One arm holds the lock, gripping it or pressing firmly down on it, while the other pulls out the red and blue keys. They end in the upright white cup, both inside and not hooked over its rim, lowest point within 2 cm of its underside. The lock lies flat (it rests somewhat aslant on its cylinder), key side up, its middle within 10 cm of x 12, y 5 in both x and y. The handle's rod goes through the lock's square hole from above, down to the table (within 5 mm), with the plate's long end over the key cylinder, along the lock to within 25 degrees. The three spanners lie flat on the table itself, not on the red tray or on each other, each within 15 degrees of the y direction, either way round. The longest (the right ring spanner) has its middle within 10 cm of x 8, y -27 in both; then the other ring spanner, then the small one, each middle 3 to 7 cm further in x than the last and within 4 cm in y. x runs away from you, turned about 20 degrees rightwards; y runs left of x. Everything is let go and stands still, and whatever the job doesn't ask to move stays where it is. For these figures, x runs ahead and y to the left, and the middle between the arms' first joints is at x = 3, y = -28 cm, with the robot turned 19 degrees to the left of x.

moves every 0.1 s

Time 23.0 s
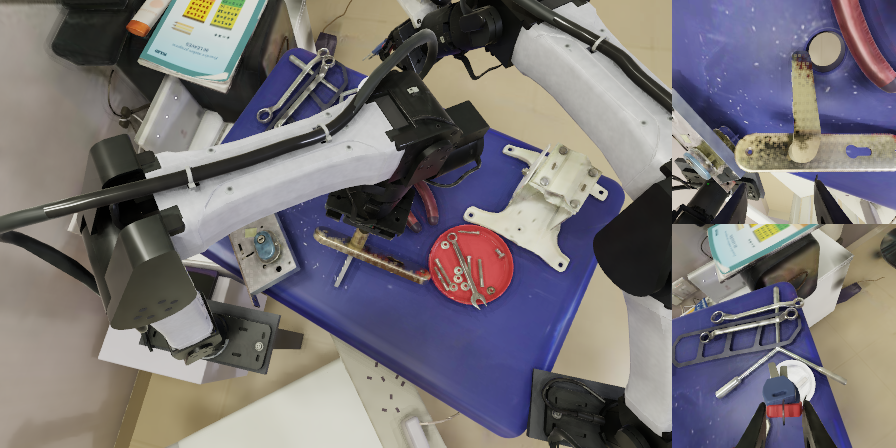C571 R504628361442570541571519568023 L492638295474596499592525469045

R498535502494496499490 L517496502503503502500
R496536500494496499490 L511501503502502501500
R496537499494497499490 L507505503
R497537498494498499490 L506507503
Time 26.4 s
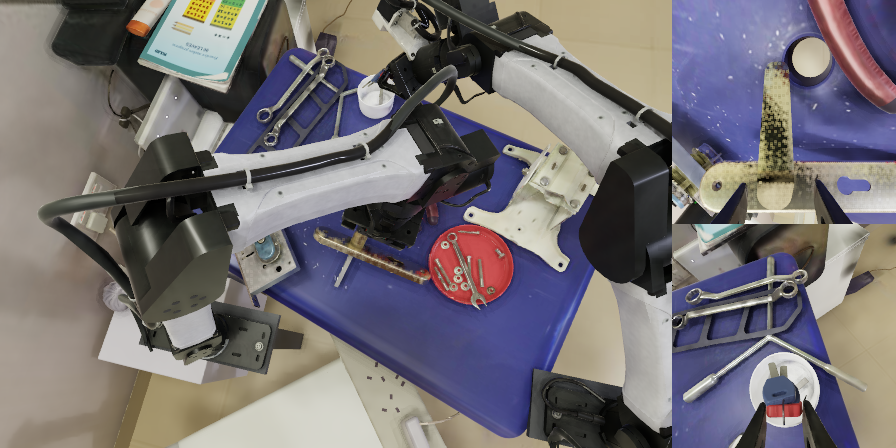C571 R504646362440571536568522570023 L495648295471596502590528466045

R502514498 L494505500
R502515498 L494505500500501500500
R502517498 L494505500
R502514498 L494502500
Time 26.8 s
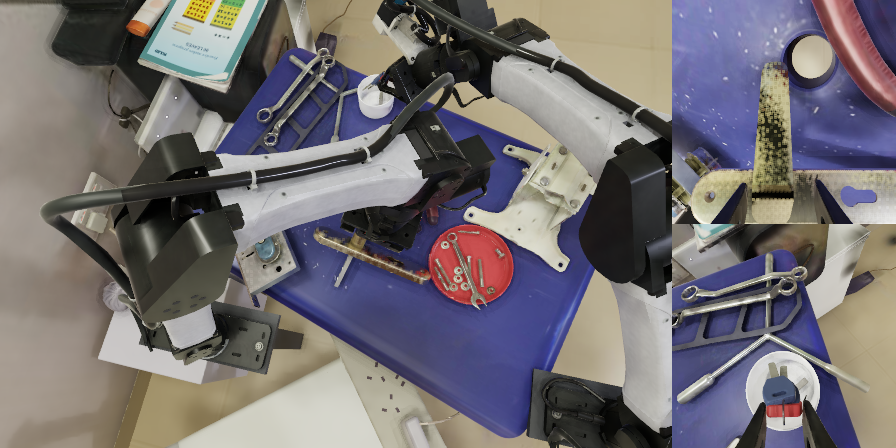C571 R504648362440571537568521570023 L495651295471596502590528466045

R502512498 L495499500
R502511498 L496498500
R502511498 L496498501
R502511498 L496498501
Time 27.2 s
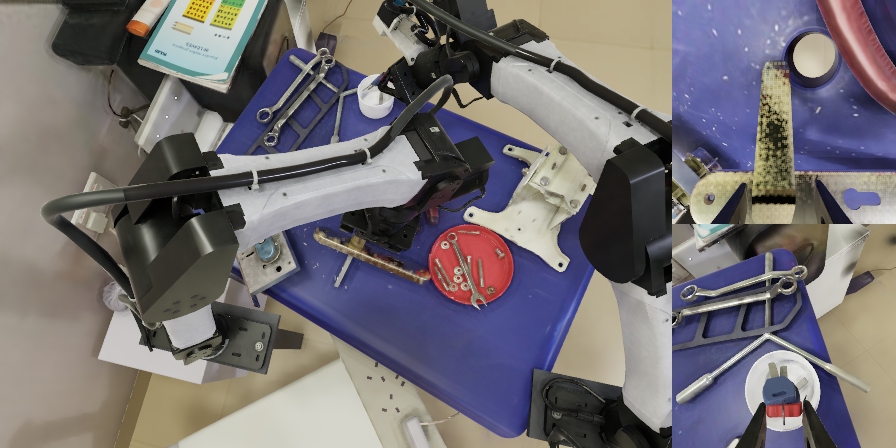C571 R504649361440571537568521570023 L494651294470595502589529466045

R502511498 L497497501
R501509499 L499496501
R501508499 L500496501
R500507499 L500496501
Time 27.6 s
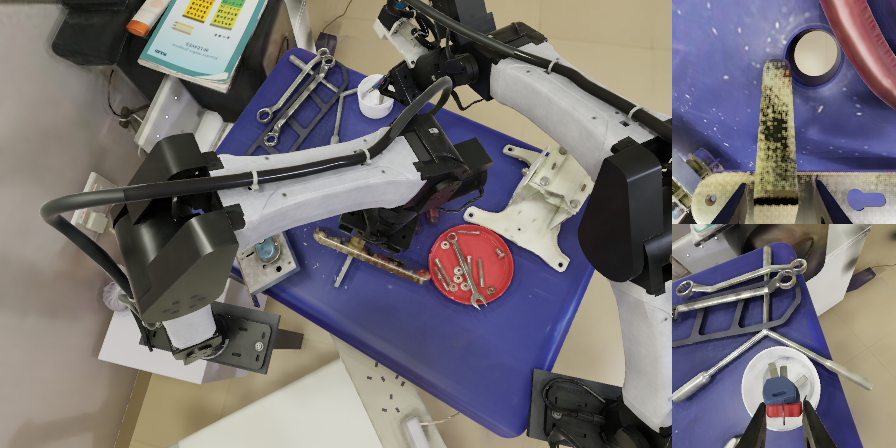C571 R504650361441572536568522570023 L494651294470595502589529464045

R500503500 L500497501
L500498501
hold
hold
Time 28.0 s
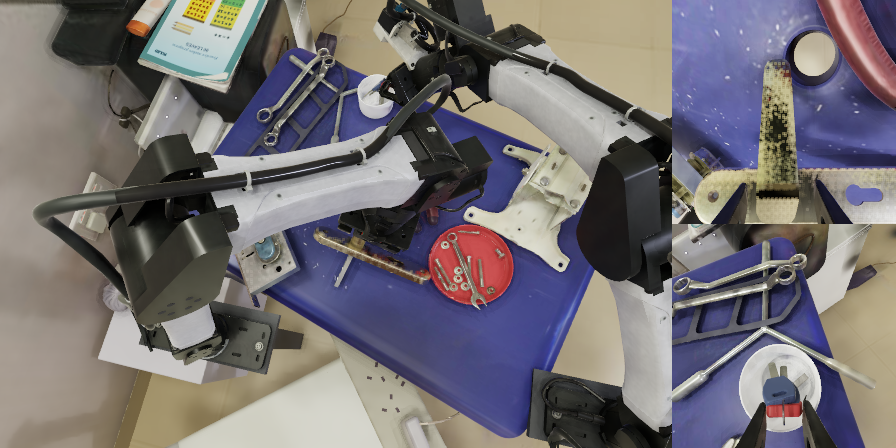C571 R504651361441572535569522569023 L494650295471596502589528465045

hold
hold
hold
R500498501
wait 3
R499498500500500500515 L500500500500500499460
R499498500500500500515 L500500500500499499460
R499498501501500500510 L500500499500500500478
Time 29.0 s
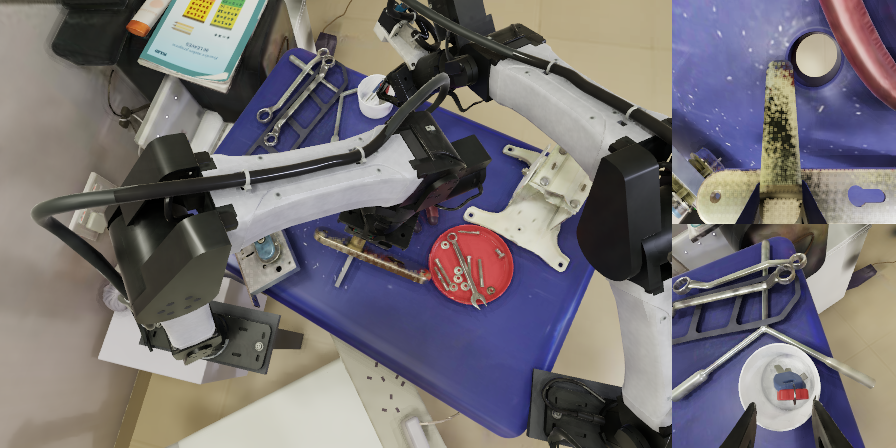C571 R504651361441573535569522569037 L494650295471596502589528465022

R499498501 L500500499500500500478
L500500499500500500478
hold
R499498500
hold
R499491500 L500494499
R500484500 L500489499
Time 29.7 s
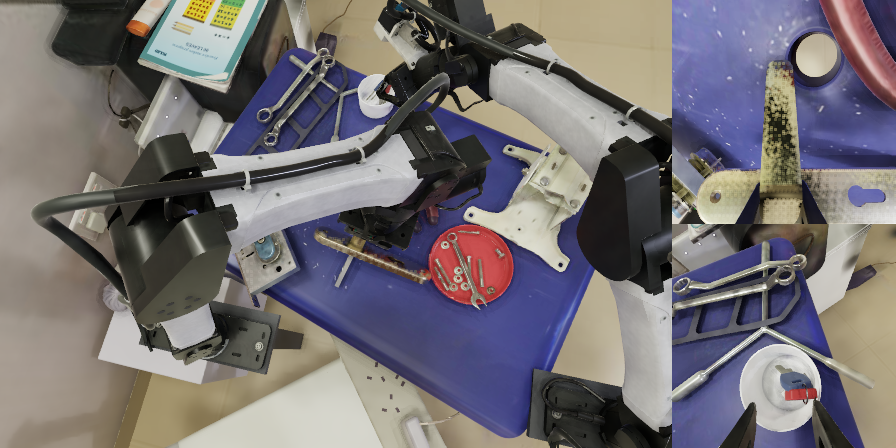C571 R504651361441573535569522569037 L494650295471596502589528465022

R500471500 L502481500
R500461501 L502473500
R499452501 L506466502501500497490
R499448502 L507462503502500496490
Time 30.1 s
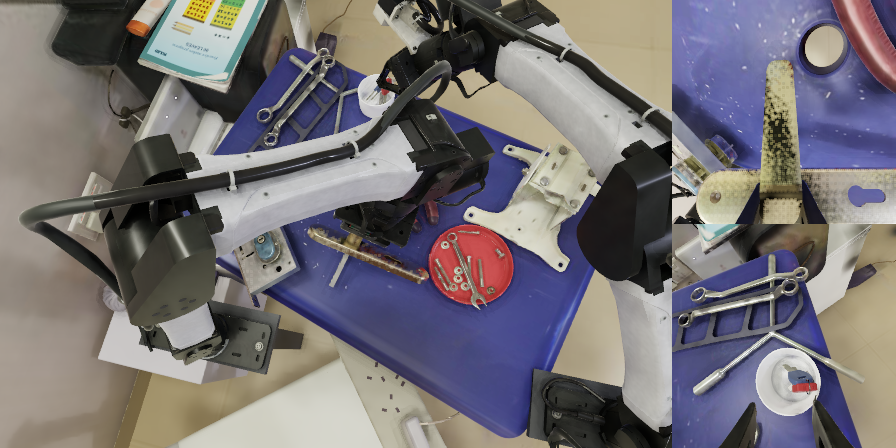C571 R505641361441574534569523569037 L493644294469595501589530465022

R499461501503500501500 L507472503502500496490
R499477502503500501500 L506483502501500497490
R500493498 L504491501
R501495498 L503493501
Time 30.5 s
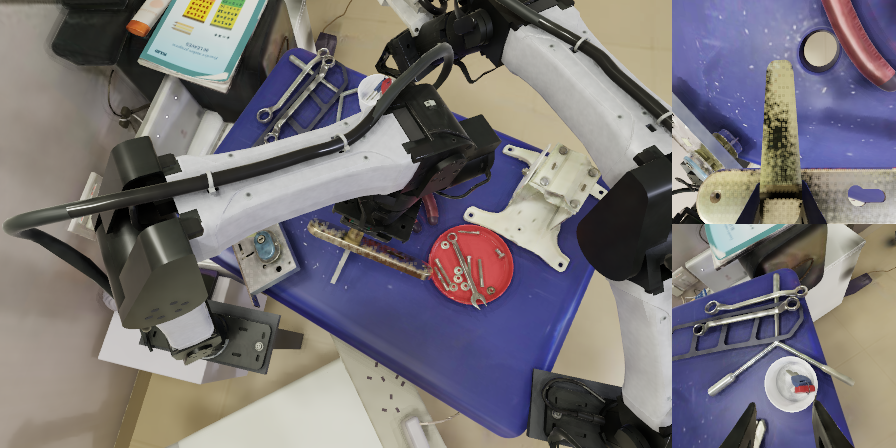C571 R504635362441572536569522569037 L493640295471596502589528465022

R500495498 L504494501
R500495499 L504494501
R500495499 L504496501
R500495499 L502498500
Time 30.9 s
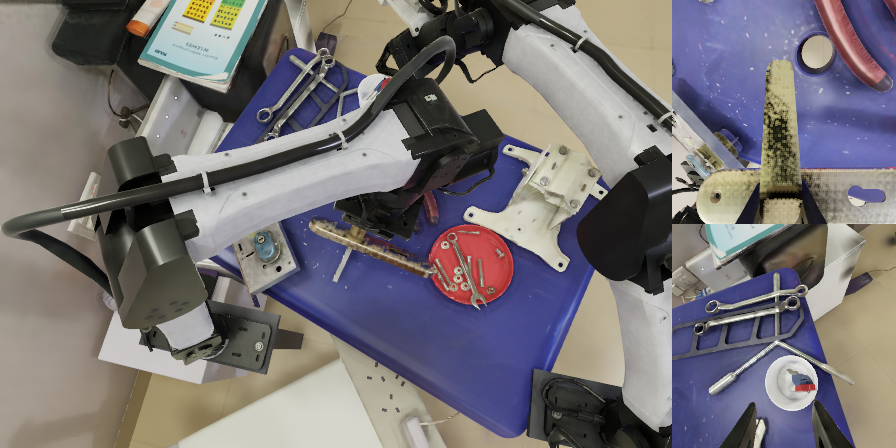C571 R504635361441572535569522569037 L494638295472596503590527465022

R500496499
R500496499
R500496499
R500497499
R500496500
R501497500
R500496500
R500496500
R500496500
R501496500
R504499491499502499489 L492493498503504495490
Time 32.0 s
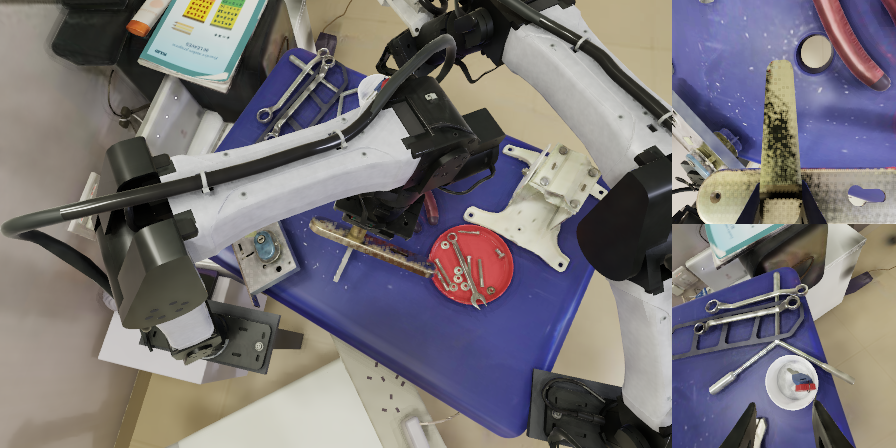C571 R505635361441573535569522569034 L494638295472596503590527465022

R507501481498503497489 L485485497505507491490
R512505470497506495494 L476477495508510487490
R514508464496508494500 L473470496510512484490
R510510467495507495500 L477477498509511487490
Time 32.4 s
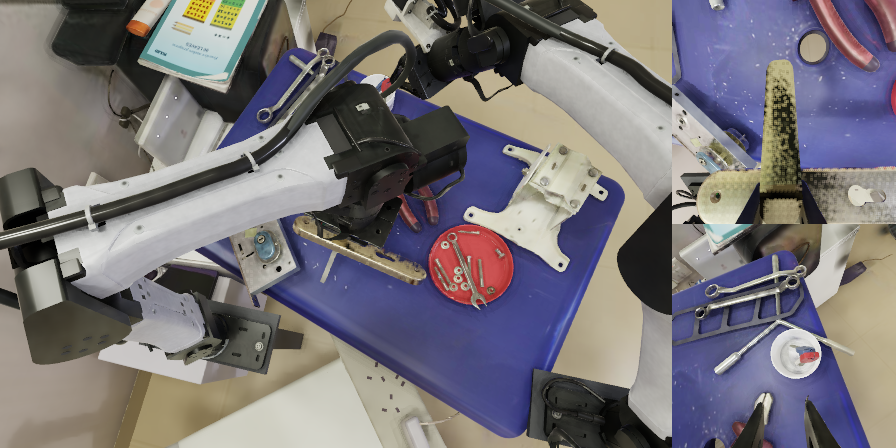C571 R509634352446576536573520566026 L488630292487599510590516459022

R509513466494507494500 L477481500508511489490
R511517464494508494500 L477485501508511490490
R512518465494508494500 L477486501508510491490
R512516464494509493500 L477484502509511489490
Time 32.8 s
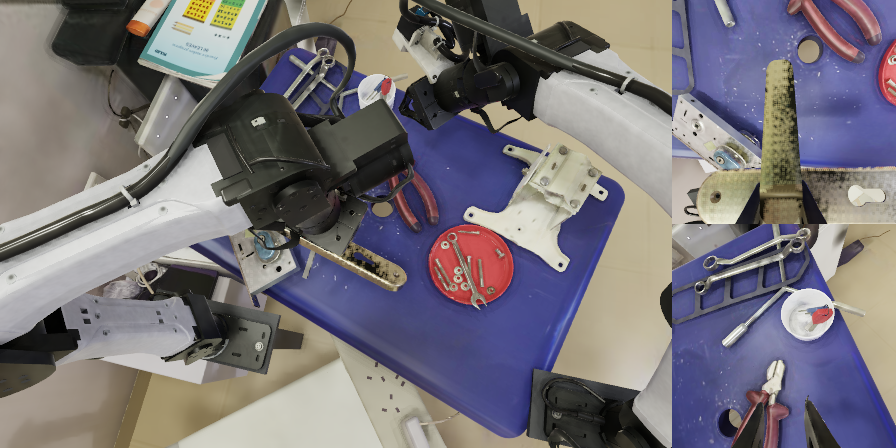C571 R512637341452580535577520561026 L482624291501598517587508451022

R513515462494510493500 L477486503509512488490
R513515465495509493500 L478489503508511490490
R513515464495509494500 L478491503508512489490
R515516463494510493500 L479494504508513489490
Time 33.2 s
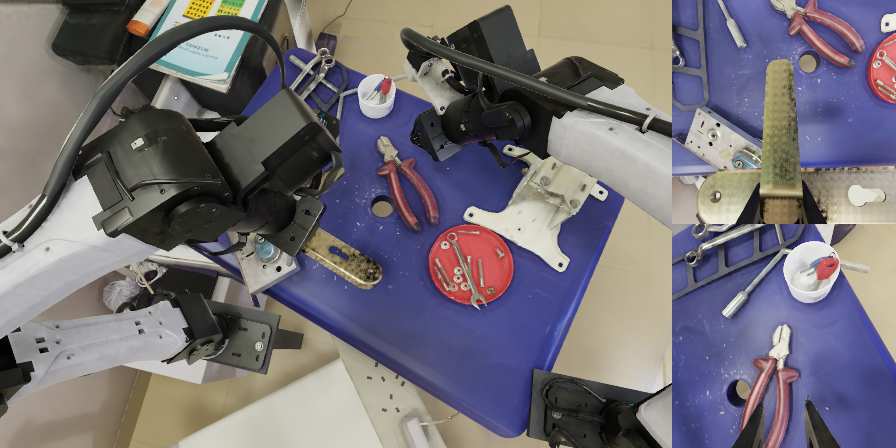C571 R516639329460585535582517554026 L474619293516595526583501444022

R514517465494509493500 L480496503507513490490
R514517464494509493500 L482498504507514489490
R516519460493510492500 L482500506507515488490
R516519462493509492500 L484501505506515489490
